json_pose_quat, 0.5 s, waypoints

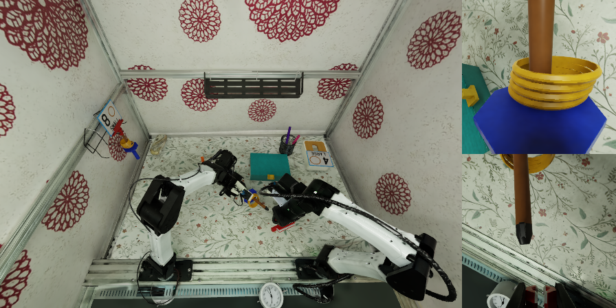R 140 -126 180, 7 24 -97, 41 -89 -20, 25. L 293 -12 109, -5 -67 -74, -67 57 -47, 19. Camera -127 54 885, 64 -1 -77, -1 -100 0
{"right": {"position": [0.140, -0.126, 0.180], "rotation": [0.113, -0.971, -0.202, -0.057], "gripper": 0.025}, "left": {"position": [0.293, -0.012, 0.109], "rotation": [0.154, 0.329, -0.873, 0.325], "gripper": 0.019}}

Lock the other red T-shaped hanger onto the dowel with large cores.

{"right": {"position": [0.154, -0.109, 0.193], "rotation": [0.134, -0.961, -0.223, -0.089], "gripper": 0.010}, "left": {"rotation": [0.154, 0.329, -0.873, 0.326], "gripper": 0.000}}
